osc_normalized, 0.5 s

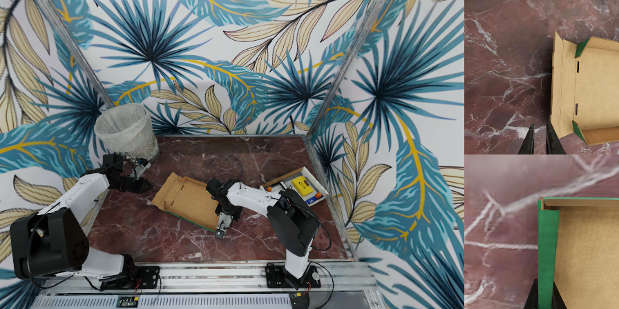R 218 -62 25, -3 0 -100, 37 93 -1, 9. L 333 304 94, 34 -36 -87, -33 -91 24, 10. Camera -38 -64 798, 62 -1 -78, -1 -100 1

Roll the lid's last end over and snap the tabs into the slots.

[0.000, 0.000, 0.000, 0.000, 0.000, 0.000, 1.00, 0.071, 0.060, -0.005, -0.074, -0.011, 0.016, 0.79]
